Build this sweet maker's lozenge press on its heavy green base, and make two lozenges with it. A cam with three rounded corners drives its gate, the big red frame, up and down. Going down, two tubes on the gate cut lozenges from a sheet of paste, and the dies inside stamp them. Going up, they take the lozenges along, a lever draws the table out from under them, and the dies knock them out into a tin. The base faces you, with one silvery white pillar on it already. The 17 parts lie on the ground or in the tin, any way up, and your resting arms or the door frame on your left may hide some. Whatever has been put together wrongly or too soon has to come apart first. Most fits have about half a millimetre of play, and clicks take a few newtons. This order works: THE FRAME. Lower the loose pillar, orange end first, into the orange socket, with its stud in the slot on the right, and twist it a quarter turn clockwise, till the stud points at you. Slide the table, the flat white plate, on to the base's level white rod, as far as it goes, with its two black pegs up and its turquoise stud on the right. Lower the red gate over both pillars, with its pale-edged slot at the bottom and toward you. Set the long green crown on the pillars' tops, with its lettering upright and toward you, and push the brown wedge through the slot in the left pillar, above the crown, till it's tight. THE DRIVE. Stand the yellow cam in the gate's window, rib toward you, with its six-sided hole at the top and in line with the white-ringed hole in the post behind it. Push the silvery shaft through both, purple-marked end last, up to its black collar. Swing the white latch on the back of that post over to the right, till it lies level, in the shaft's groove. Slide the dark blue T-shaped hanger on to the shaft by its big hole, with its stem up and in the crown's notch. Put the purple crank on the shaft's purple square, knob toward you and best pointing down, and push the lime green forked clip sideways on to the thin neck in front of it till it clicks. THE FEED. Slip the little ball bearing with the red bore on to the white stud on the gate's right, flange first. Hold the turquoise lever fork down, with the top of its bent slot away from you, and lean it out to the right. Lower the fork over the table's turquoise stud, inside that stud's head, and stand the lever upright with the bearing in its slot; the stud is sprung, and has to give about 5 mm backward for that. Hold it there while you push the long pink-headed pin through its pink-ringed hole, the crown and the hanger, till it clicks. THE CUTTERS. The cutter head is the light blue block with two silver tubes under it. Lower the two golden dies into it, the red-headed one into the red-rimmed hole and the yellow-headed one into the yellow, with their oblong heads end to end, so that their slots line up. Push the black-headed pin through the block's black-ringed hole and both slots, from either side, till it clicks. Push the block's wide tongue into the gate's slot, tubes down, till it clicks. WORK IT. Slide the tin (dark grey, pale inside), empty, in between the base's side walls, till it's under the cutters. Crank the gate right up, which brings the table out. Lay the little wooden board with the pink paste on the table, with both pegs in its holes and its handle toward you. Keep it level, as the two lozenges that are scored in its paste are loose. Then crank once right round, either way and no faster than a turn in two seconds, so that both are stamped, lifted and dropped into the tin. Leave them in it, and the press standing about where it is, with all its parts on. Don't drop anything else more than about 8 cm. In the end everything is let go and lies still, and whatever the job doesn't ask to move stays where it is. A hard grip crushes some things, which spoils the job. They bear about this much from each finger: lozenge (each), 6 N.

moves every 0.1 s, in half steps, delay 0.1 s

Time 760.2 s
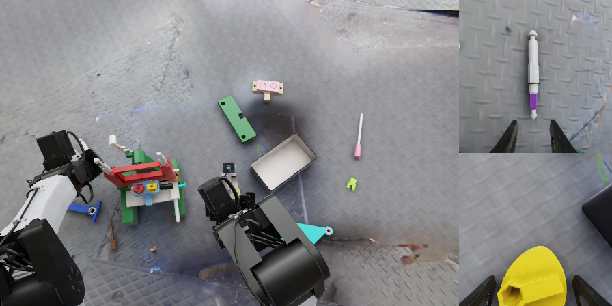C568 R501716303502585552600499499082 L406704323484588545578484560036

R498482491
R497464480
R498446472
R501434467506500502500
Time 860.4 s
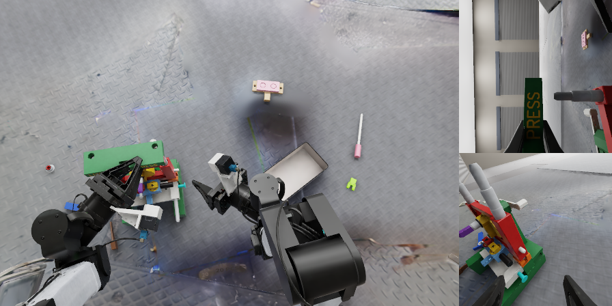C568 R484681310422526556561520576063 L456648307558500581499600501018

L502506501
L502508501
L500506500
L500504500
L500502500
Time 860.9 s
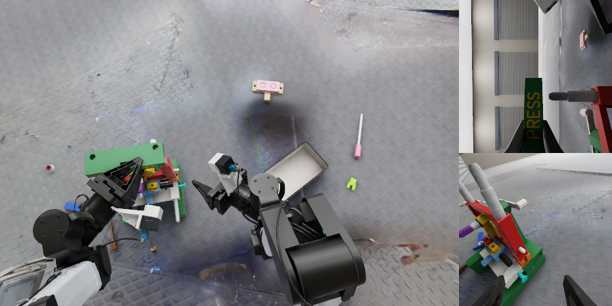C568 R484681310422526556561520576063 L456650307558500581500600500018

L502504501
L500506500
L500508500
L500508500
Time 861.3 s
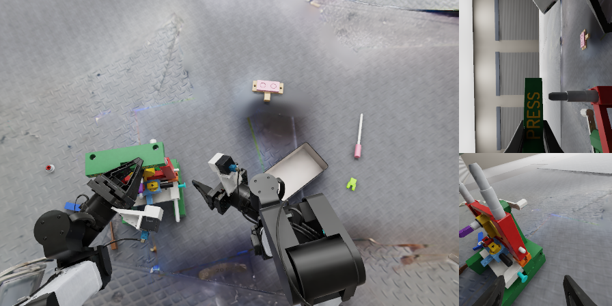C568 R484681310422526556561520576063 L457650307558500581499600501018

L500508500
L500508500
L500508500
L500508500
